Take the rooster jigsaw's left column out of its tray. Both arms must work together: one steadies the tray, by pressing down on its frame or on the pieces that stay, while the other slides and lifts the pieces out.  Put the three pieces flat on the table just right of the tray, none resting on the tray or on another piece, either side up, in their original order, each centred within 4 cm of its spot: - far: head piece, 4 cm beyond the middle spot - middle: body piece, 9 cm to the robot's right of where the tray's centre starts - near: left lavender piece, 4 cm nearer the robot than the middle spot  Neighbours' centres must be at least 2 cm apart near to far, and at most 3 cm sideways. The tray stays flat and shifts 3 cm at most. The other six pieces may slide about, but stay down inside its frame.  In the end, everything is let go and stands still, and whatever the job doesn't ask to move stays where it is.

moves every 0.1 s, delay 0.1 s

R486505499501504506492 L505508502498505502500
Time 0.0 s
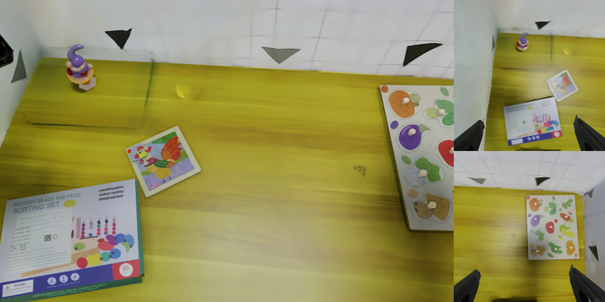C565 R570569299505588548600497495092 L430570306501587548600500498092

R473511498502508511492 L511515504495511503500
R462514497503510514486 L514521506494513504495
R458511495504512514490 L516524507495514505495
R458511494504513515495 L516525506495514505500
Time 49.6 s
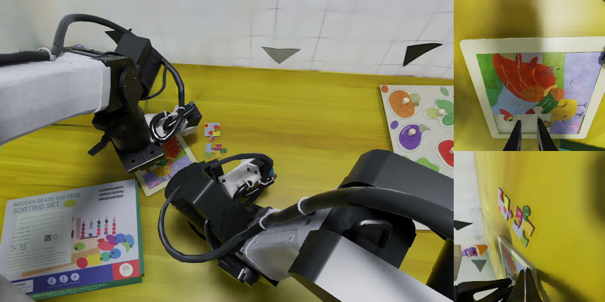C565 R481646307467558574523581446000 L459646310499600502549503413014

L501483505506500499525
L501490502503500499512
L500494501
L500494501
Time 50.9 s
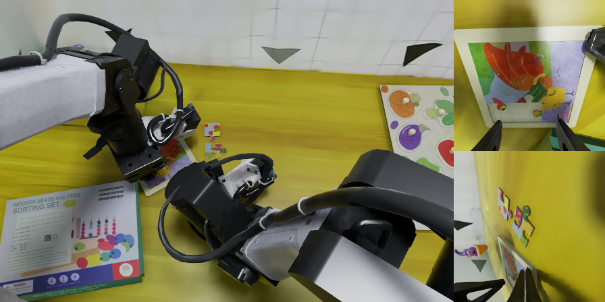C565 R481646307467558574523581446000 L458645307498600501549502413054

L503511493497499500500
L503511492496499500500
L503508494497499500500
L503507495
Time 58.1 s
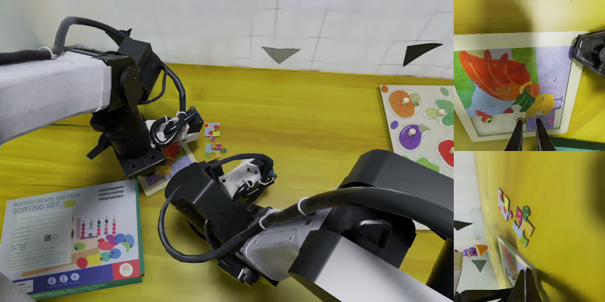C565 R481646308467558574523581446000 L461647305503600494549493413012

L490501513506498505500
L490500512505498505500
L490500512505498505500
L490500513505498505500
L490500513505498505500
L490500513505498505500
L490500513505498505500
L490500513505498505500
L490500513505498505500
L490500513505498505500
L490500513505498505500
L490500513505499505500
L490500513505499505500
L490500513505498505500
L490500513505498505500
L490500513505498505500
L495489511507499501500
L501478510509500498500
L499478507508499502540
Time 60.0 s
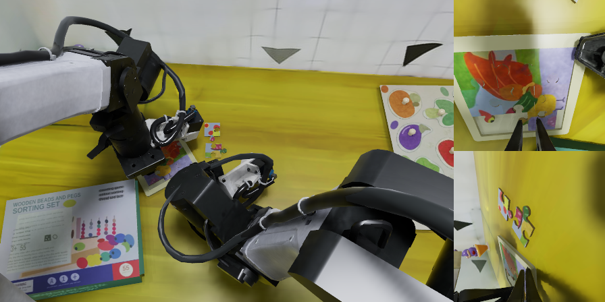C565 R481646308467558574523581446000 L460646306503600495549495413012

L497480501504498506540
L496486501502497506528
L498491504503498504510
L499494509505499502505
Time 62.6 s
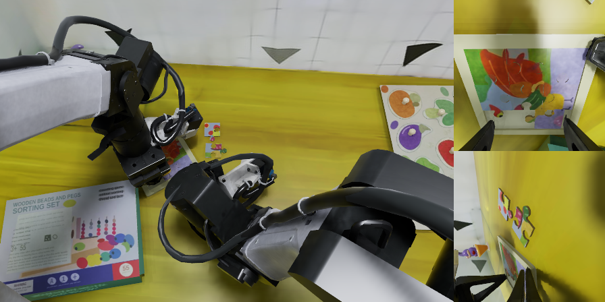C565 R481646308467558574523581446000 L460646307499600500551500414070

L499504500
L499502499
L499502499
L499502499
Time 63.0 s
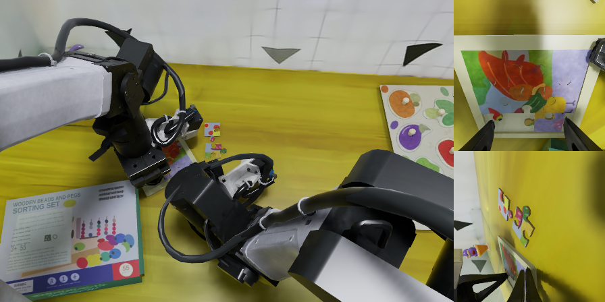C565 R481646308467558574523581446000 L460647307499600500551501414070

L499502499
hold
L499502499
L499502499
hold
L499502499
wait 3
L499502498
L499503497
L499503498499500501460
L499503497499500501460
L495502502501499502473
L493502504502498503491
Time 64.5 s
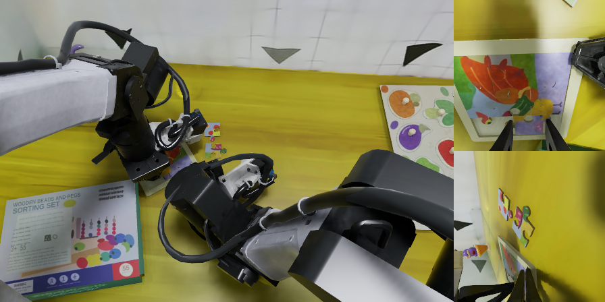C565 R481646308467558574523581446000 L462647305501600498549498413028

L493502504501498503494
L493502504501498503494
L493502504502499503494
L494495507504499502504
L494489509506499501500
L495484511508499501500
L496481512509499500500
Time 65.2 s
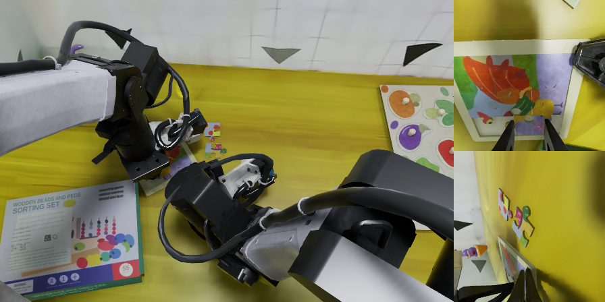C565 R481646308467558575523581446000 L461647306500600500549500413028

L498479511509499499500
L499479509508499498500
R499498500 L497482510506499498500
R500495500 L496484511504499499500
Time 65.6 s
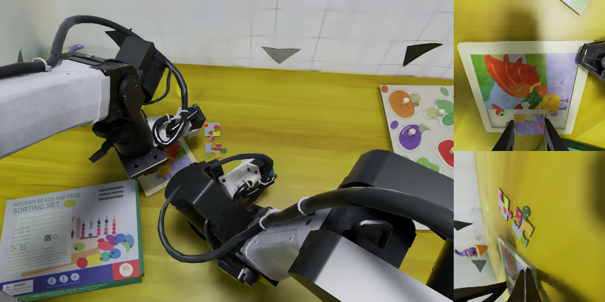C565 R481646308467558575523581446000 L461644308500600505549504413028

R500493500 L495484513504499499500
R500493500 L496483515505499498500
R498493500 L497484515505500498500
R497493501 L499484514504500498500
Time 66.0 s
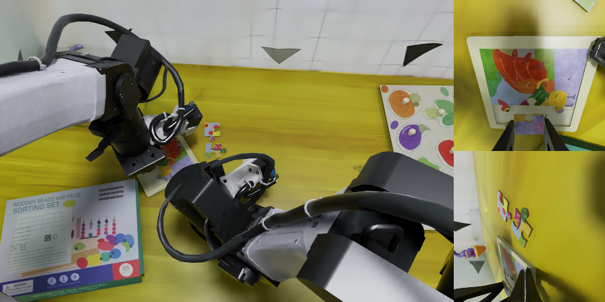C565 R482646307469560574524580445000 L459644308499600505551505414028

R497493501 L500484513504501498500
R497493501 L501485513504501498500
R497493501 L500486512504501498500
R497493501 L500486512504501499500
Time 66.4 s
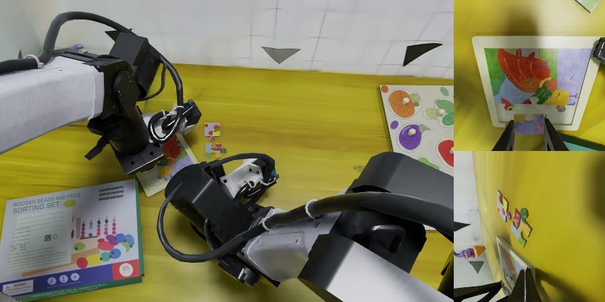C565 R482646307469560574525580445000 L459644309499600505551505414028

R497493501 L500486512504501499500
R496493502 L500486512504500498500
R496493502 L500486511504500498500
R496493502 L500486511504500498500
R496493502 L500486511504501498500
R496493502 L500486511504501498500
R496493502 L500486511504500499500
R496494502 L500486511504500499500
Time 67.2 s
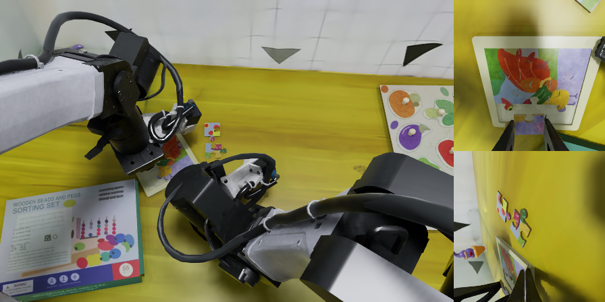C565 R482646307469560574525580445000 L459644309499600505551505414028

R494482504504500504500 L502486511504501499500
R492471506506500507500 L504485509504503498500
R503466504506500506514 L505485509504503498500
R512463502505500506514 L506484508503504498500
R519457503506500507525 L507484507503504499500
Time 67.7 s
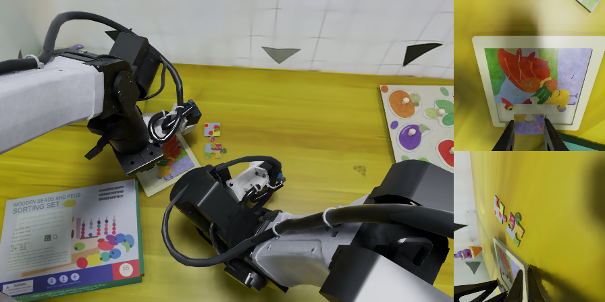C565 R486646304471562572527578444008 L459644309499600505551505414028

R522455504507500508515 L508483508504504498500
R521458503506499508507 L508483510505504498500
R522461502506499507516 L508483510505504498500
R522461501506499507516 L508483509504504498500
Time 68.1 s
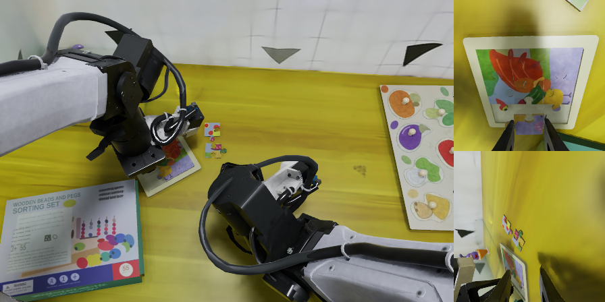C565 R500639301472563572526577443036 L460644308499600504549504413028

R521462501506498507507 L508482509504504498500
R522462502507498507516 L514482506504508498500
R523462501507498507516 L522482503504512498500
R523463501507498506507 L525482501504513498500
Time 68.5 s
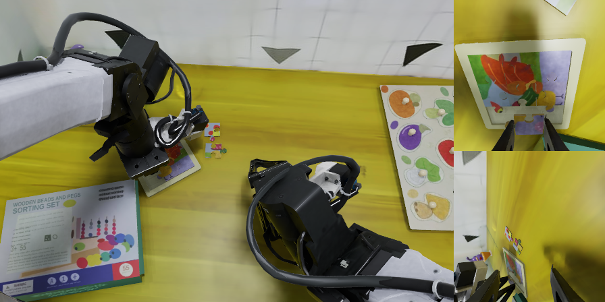C565 R512634297473564571526576441058 L463643306499600503543503410028

R523463502507497506515 L527481500503514498500
R524463501507497506515 L528482499503515498500
R522464501508496505508 L529482499503516498500
R522463501509495505516 L532484497502517498500
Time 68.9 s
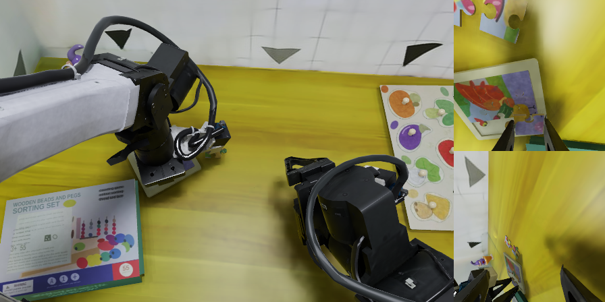C565 R524630294474566571524575439073 L470643302498600501532502405028

R524464500508495504516 L535486495502519498500
R516467502509494504508 L529488498502515498500
R510465505511493504500 L528494496501515499500
R510466506510493504500 L530498494500516499500
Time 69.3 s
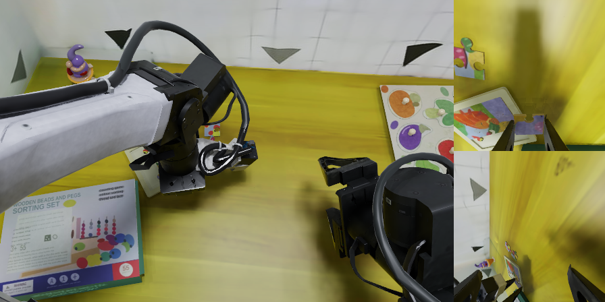C565 R535628290473567569523574437089 L480642298498600501513501401028

R504466508511494503500 L531504494500517499500
R496465512513494503500 L530508496500516498500
R493465514513495502500 L521507502501510497500
R495467514512497502500 L513506505501506497500
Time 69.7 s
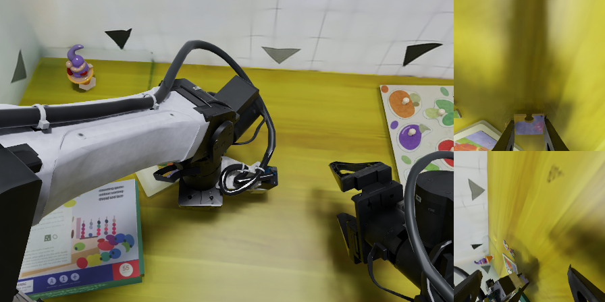C565 R538628289471567568524574437089 L486647294496600499499499400028

R497467514512498502500 L508502506501503497500
R498467515511499502500 L507504505501502497500
R498468515511499502500 L507504505501502497500
R498467515512499502500 L506504505
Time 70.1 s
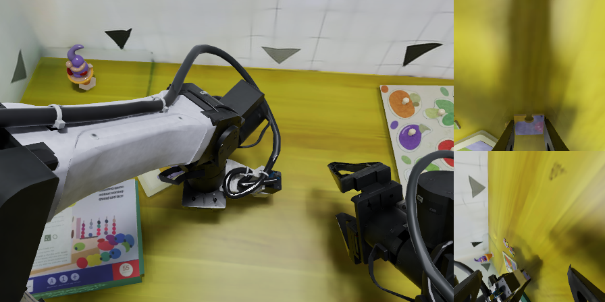C565 R537627289470567568525574438089 L488648294496600499496499400028

R498466516512500502500 L505504503500502498514
R498467515512500502500 L505504503500501498511
R498467515512500501500 L505504502499501498506
R498467515512500502500 L505504498497501498500
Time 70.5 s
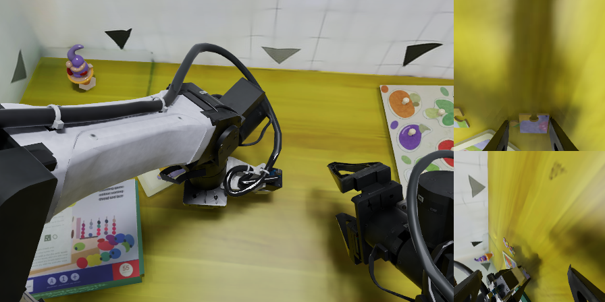C565 R537627289469567568525574438089 L488647295496600502496502400039

R497468515511500502500 L505505498497501498500
R497468515511499502500 L505504498497501498500
R497467515511499502500 L508492502501501495500
R497466515512499502500 L511480505504501492500
R498466516512500502500 L510468505503501493522
R498466516512500502500 L509456504500501495522
R498467515512500502500 L509450507500501496535
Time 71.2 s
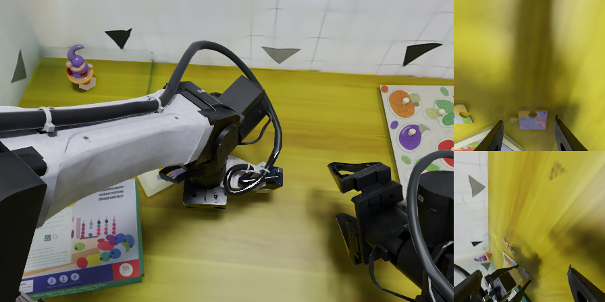C565 R537627289469567568525574438089 L487644294495600500496500400061

R498467515512500502500 L513450514502501494525
R498467515512500502500 L511455513502501494511
R498468515511500502500 L509461511502501494500
R498468515511500502500 L509467510502501494500
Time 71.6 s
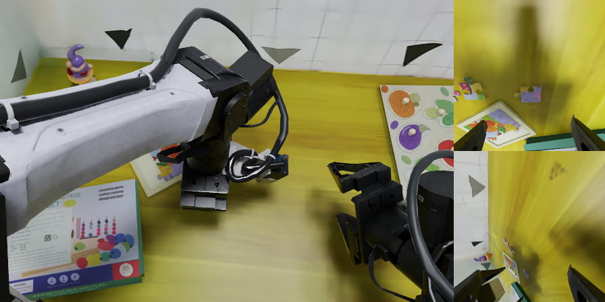C565 R537627289469567568525574438089 L488634296493600499496498400085

R498468515511500502500 L507470509502501494506
R498467515512500502500 L506472509502501494506
R498467516512500502500 L506473509503501494500
R498470514510500501500 L505474508503501493500
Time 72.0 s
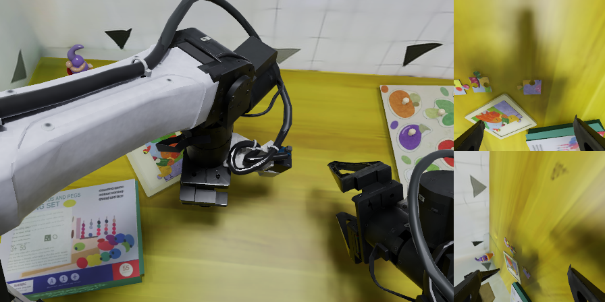C565 R537627289469566569525575439089 L488631296493600498496498400091

R498471514510500501500 L505473508502501494500
R498471514510500501500 L504472508502501494500
R498473512510500502500 L506474509503501493500
R497473513510500502500 L506479507503501493500
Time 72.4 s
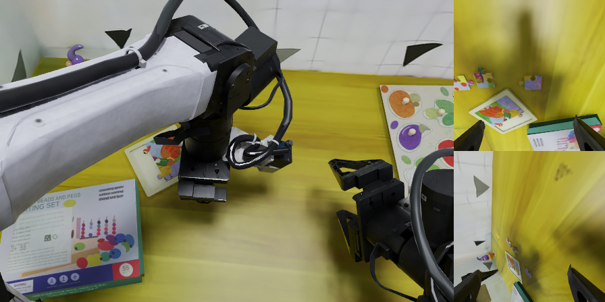C565 R537626289469565569525576439089 L488628297492600498495497400091

R497474512509499502500 L506480506503501493500
R497474512509500502500 L506480506503501494500
R497474512509500502500 L506480505503501494500
R498474512509500501500 L506480506503501493500
R498474512509500502500 L506481506503501493500
R498474512509500502500 L506481505503501494500
R497474512509499502500 L506480505503500494500
R498474512509500501500 L505480506503500494500
R498474512509500501500 L506481506503500494500
R498474512509500501500 L506481506503501493500
R498474512509500502500 L506480505503501493500
R498474512509500502500 L506480505503500494500
R500500500500500500500 L500500500500500500500
hold
R500497501
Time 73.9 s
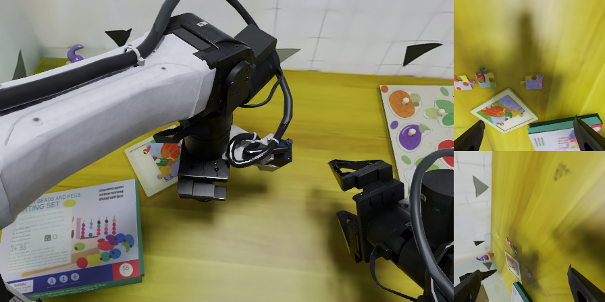C565 R537626289469566568525575438089 L488628297492600498495497400091

R499494504503500501500 L499498501
R499493505504500501500 L499497501
R499493505504500501500 L500497501
R499493505504500501500 L500497501
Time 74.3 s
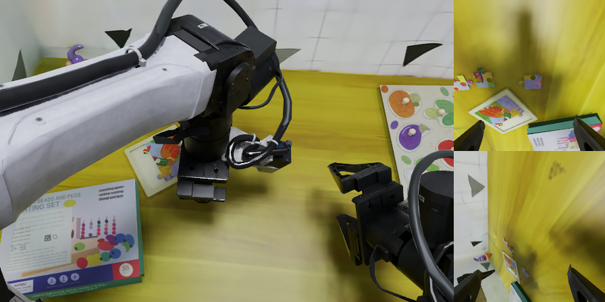C565 R537627288469567567525574437089 L488628297492600497495497400091

R499492505504500501500 L500497501
R499492505504500501500 L500497501
R499492505504500501500 L500497501
R499491505504500501500 L500497501
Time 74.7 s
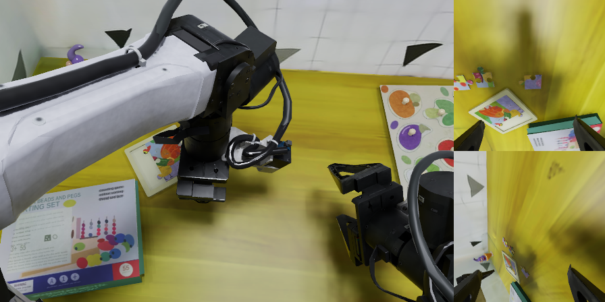C565 R537627288469567567525574437089 L488628297492600497495497400091

R499491505504500501500 L501497501
R499492505504500500500 L501497501
R499492505504500500500 L501497501
R499492505504500501500 L501497502
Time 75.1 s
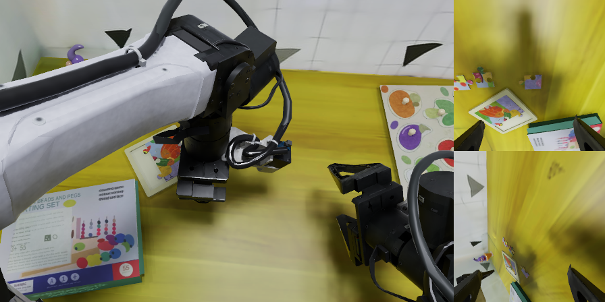C565 R537627288469567567525574437089 L488628297492600497495497400091

R500492505504500501500 L501497502
R499492505504500501500 L501497501
R499492505504500500500 L501497501
R500493505504500500500 L501497501
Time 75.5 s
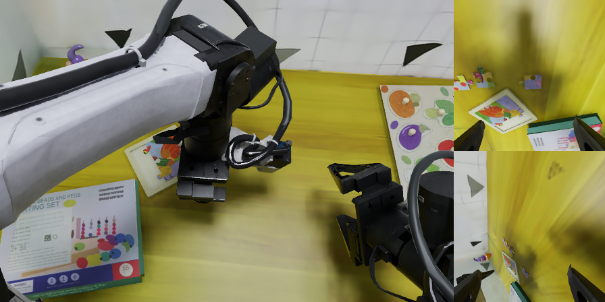C565 R537627288469567567525574437089 L488628297492600497495497400091

done
